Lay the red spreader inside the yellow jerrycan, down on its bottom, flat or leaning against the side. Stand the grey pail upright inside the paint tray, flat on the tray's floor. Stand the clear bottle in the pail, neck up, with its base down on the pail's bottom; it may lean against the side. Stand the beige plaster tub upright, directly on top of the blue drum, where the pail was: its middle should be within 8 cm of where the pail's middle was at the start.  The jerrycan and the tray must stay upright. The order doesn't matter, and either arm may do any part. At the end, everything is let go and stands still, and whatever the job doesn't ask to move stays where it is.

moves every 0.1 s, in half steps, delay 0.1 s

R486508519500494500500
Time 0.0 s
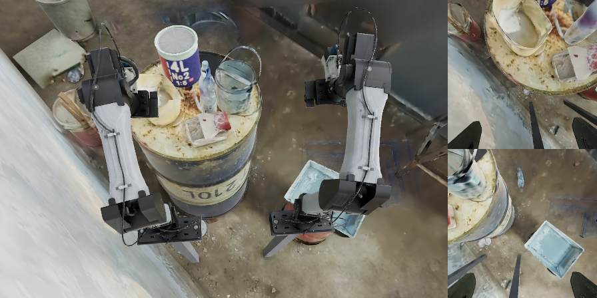C562 R566658374496588548600500508092 L435658363496587549600501506092

R475516537499488502500
R464526554499482502500
R456530560497480503500
R450528561499476504500
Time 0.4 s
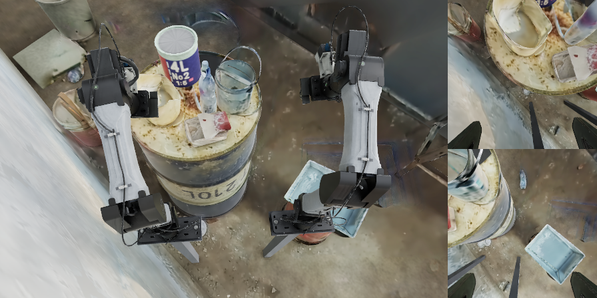C562 R562662382493588547599500514092 L435658363496587549600501506092

R449526562501474504500
R447520562503474505491
R447518562503474505491
R445512563507474506489
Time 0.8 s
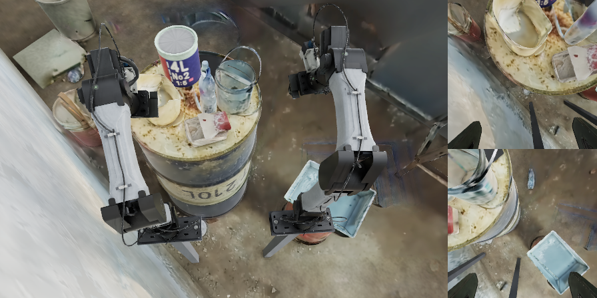C562 R555669392487590543597502525084 L435658363496587549600501506092

R445504568511474505493
R444502567511474505491
R444504567511472505494
R444506567511474505491
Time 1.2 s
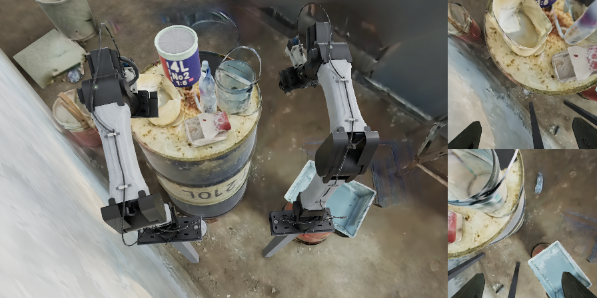C562 R547674403481589543594503535072 L435658363496587549600501506092

R444506567513474506493
R442506567515474506490
R442506567515474506493
R442508565513474506491
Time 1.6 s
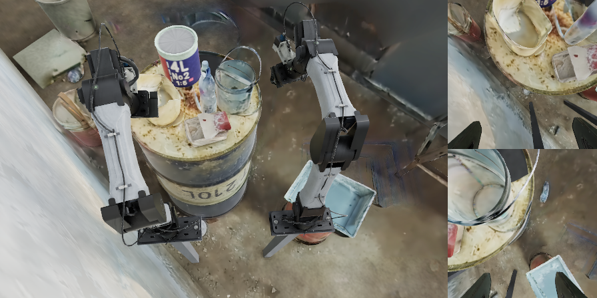C562 R540680413476587544589502545060 L435658363496587549600501506092

R440508566513474506494
R440508566515474506494
R440506564517474507500
R456498544513480506500
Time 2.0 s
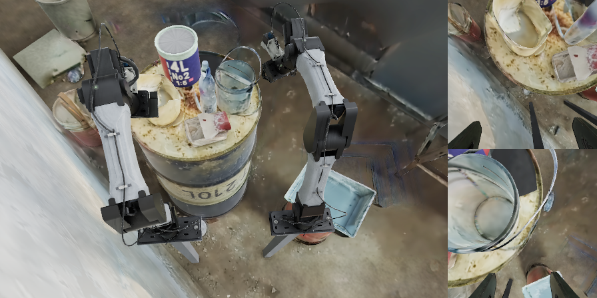C562 R532686424470584545584501555052 L435658363496587549600501506092

R460494539513482506500
R461490541513484506500
R459492542513484506500
R464496533511484505500
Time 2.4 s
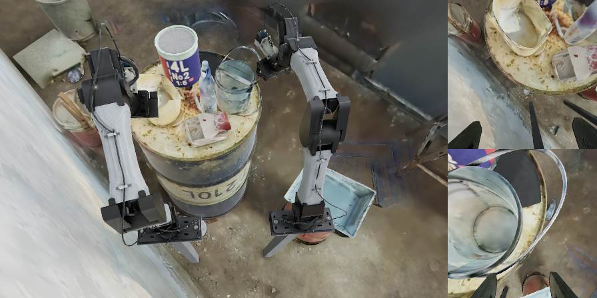C562 R529688429467582546581500558052 L435658363496587549600501506092

R467494528511486505500
R470486527511488505500
R472484525511488505500
R473486523511488505500
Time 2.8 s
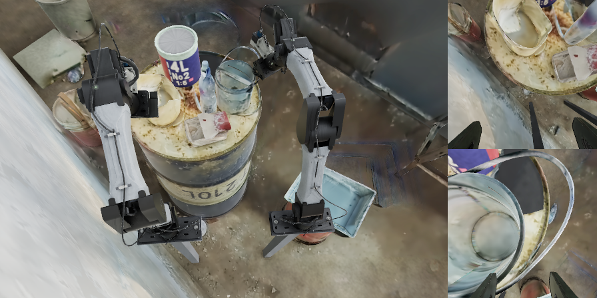C562 R526690432465581547579500561052 L435658363496587549600501506092

R473488521509488505500
R473488521509488505500
R473486521509488505500
R477484516509490505500
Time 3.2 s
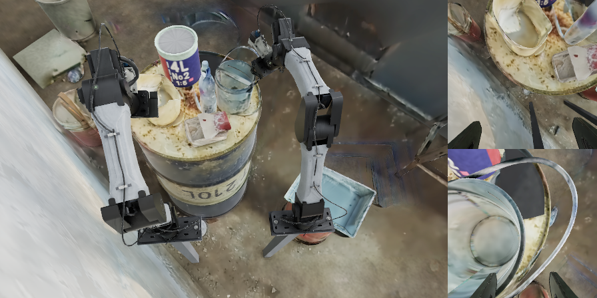C562 R525691434463581547578499563052 L435658363496587549600501506092

R482482514507492504500
R483480510507492504500
R483480510507492504500
R483482508505492504500
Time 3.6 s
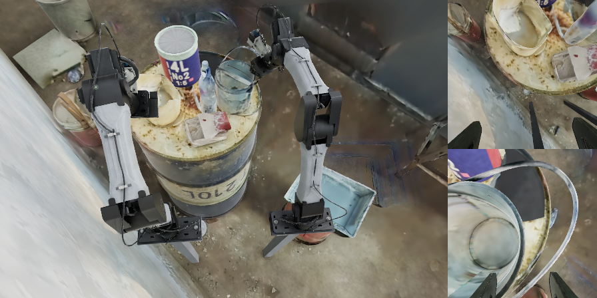C562 R524690435463580547577499563052 L435658363496587549600501506092

R483482508505494504500
R486486504505494504500
R491494502
R496498501
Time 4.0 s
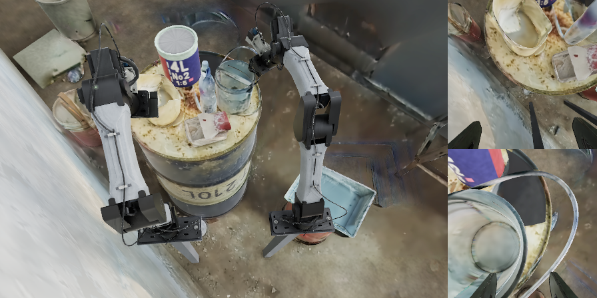C562 R522689435460579548576499565052 L435658363496587549600501506092

hold
hold
hold
hold
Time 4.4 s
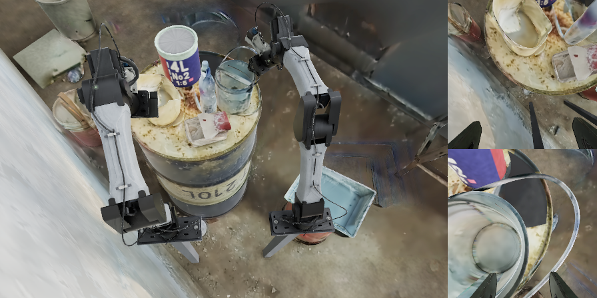C562 R522688436460578548575498566052 L435658363496587549600501506092

hold
R488516513
R476530526
R465548536
R464556540
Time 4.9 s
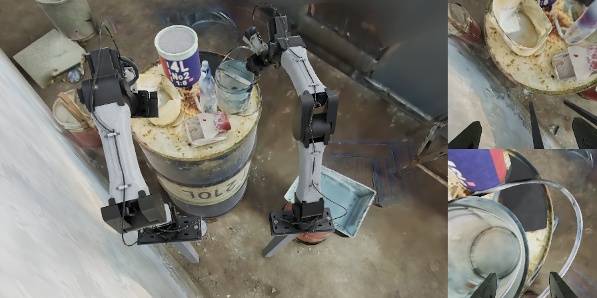C562 R518692439459577548574498567052 L435658363496587549600501506092

R471552537496506499500
R479544538498508499500
R486536534500508500500
R489532530500508500500
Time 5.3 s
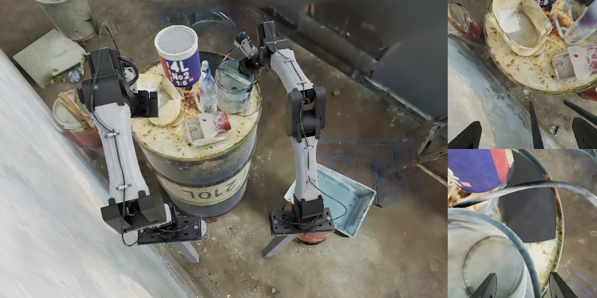C562 R513701445458578547573499568052 L435658363496587549600501506092

R495520519499508498495
R501514511499508498495
R507512506497508497491
R509510505496508499493
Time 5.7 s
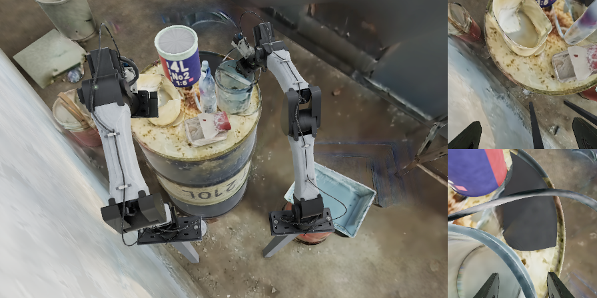C562 R511703447458577548574498568044 L435658363496587549600501506092

R509510505496506499490
R508508502498506499493
R508508502498506499490
R506506500498504499493
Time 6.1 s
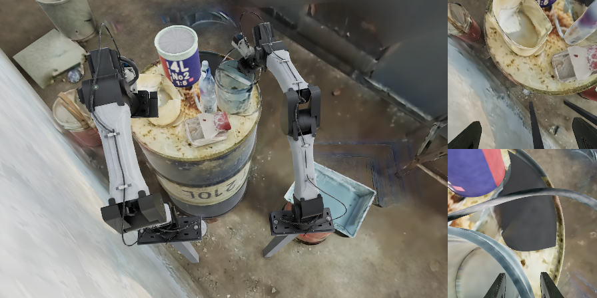C562 R511703447459578548575498566031 L435658363496587549600501506092

R504506499498502499469
R504506499498502499472
R502506501498500499482
R502508501499500498483
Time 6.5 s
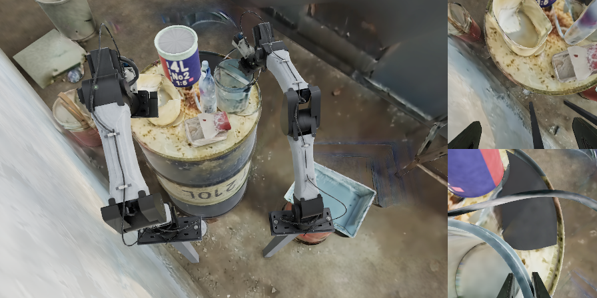C562 R511703447459578548575499566018 L435658363496587549600501506092

R508478502499500498483
R512450503
R533420501504496499490
R551394504512492503490
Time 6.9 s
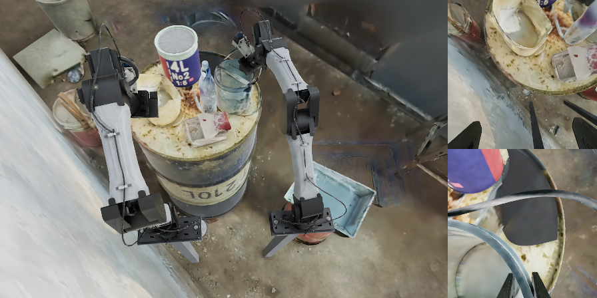C562 R513702445462582543576501565018 L435658363496587549600501506092

R570388503517488505490
R578392503518486509490
R549416497516486509490
R538422490516482511490
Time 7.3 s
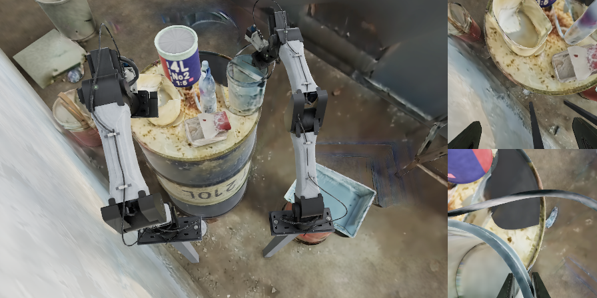C562 R528695446464583543576499565018 L435658363496587549600501506092

R542428483514480510490
R549426474513478512490
R563422476515480513490
R572420473518484511490
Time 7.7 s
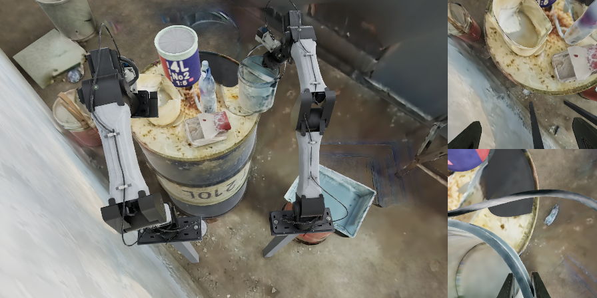C562 R537696444461583539572501569018 L435658363496587549600501506092

R568422465518484511490
R560422463518484511490
R556418464521484512490
R556424464522486510490
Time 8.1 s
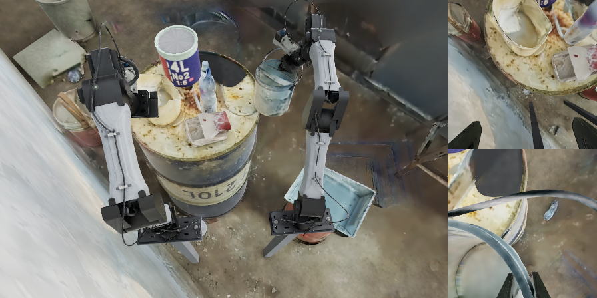C562 R554697440459584537571504570018 L435658363496587549600501506092

R557432462520488510490
R555440466523490508490
R553446465523490508490
R550454464521492508490
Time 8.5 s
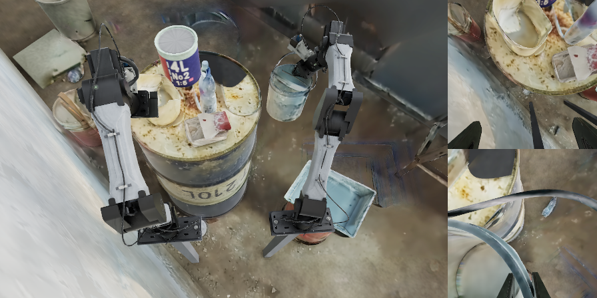C562 R565700436459583537571503570018 L435658363496587549600501506092

R547460466521494508490
R546464469521494508490
R544468469521496508490
R544472471521494508490
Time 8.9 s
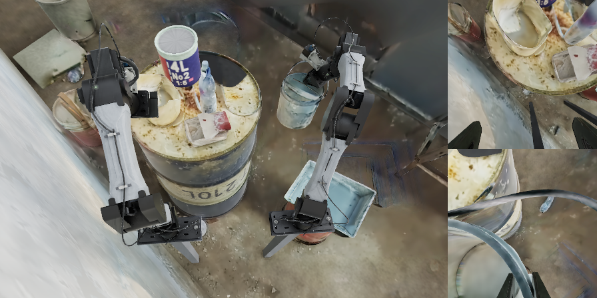C562 R576707431459583539572503569018 L435658363496587549600501506092

R542476470521494508490
R539478474521494508490
R538478475521494508490
R538480475519492507490
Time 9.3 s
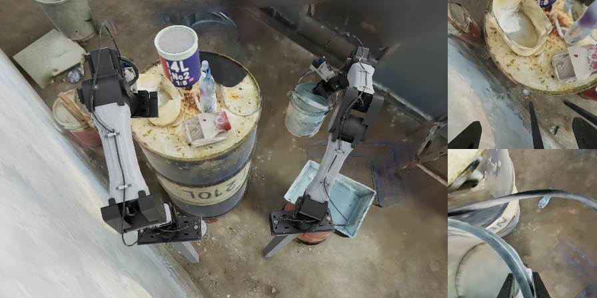C562 R586716426459583539573504568018 L435658363496587549600501506092

R538484477519492505490
R538494477519492505490
R537506473517492507490
R537514473514492508490
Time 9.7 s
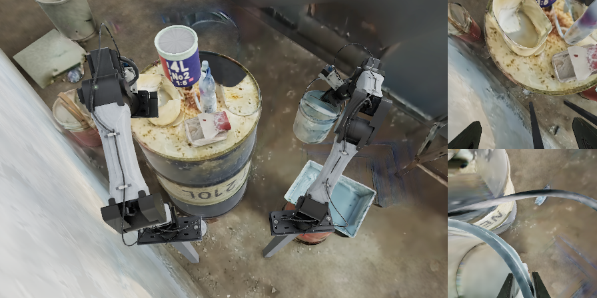C562 R596721420460582542573501568018 L435658363496587549600501506092

R537522473514492510490
R535532471512492510490
R532538468509492511490
R532536468510492509490
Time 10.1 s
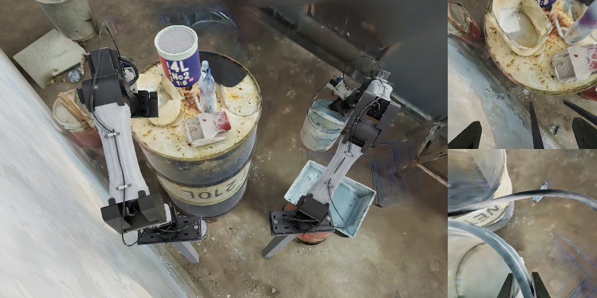C562 R604729415460582542573501568018 L435658363496587549600501506092

R534534468512494508490
R533534466514494508490
R531534463512496510490
R529534463512496510490
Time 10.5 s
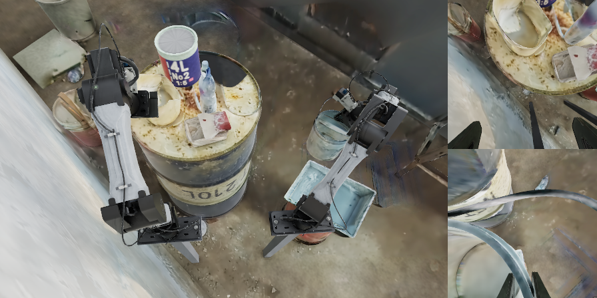C562 R612738409460581542573501568018 L435658363496587549600501506092

R529534463512498510490
R529532463512498508490
R530532461512500508490
R528534458512500508490
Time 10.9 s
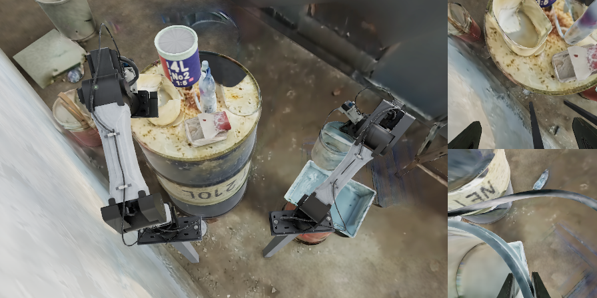C562 R620747401460581543574501567018 L435658363496587549600501506092

R527534458512502510490
R525534455512502510490
R525534457512502508490
R525532457512504508490
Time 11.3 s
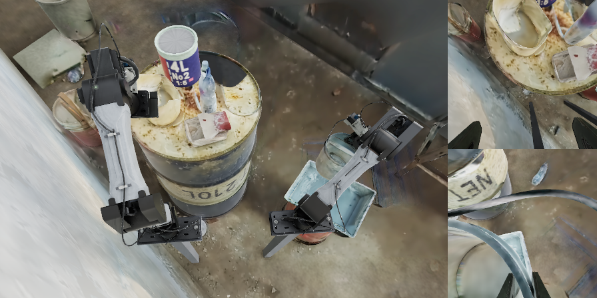C562 R626757393461581544576501565018 L435658363496587549600501506092

R525532457512504508490
R525534455512506508490
R523534455512506508490
R523536457512506508490
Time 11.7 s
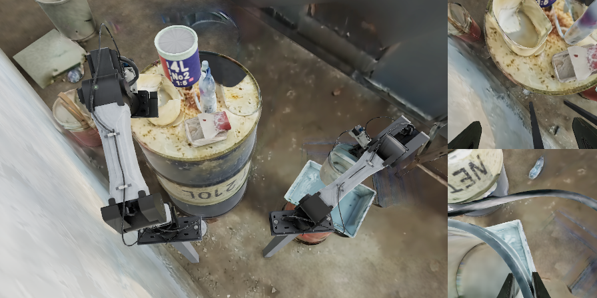C562 R634767383464581546579501561018 L435658363496587549600501506092

R521536456513506506490
R522538460513506506490
R523534463513506504490
R514516479513504504490
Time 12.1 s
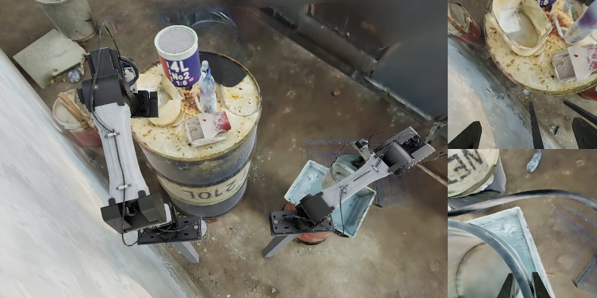C562 R637776375464580548582502558018 L435658363496587549600501506092

R518510488514504502490
R520506495514504502490
R522510496515506500490
R519504497515506500490
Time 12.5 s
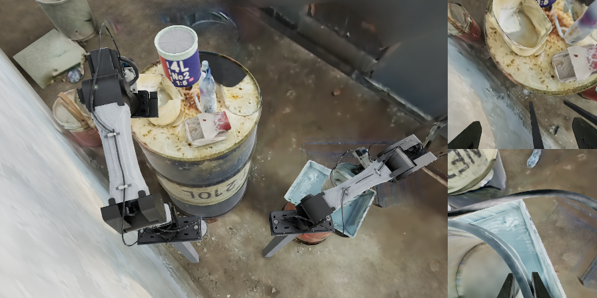C562 R639783371465580548583502556018 L435658363496587549600501506092

R516498502514504502490
R513494506514504502490
R514494508514504502490
R514492508514504502490
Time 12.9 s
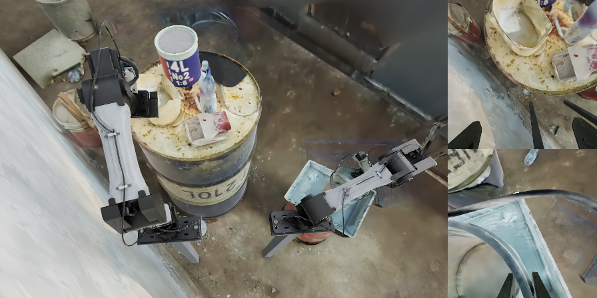C562 R640786368466580549584502554018 L435658363496587549600501506092

R516490509514504502490
R516490509515504500490
R516490511515504500490
R513484512515502500490
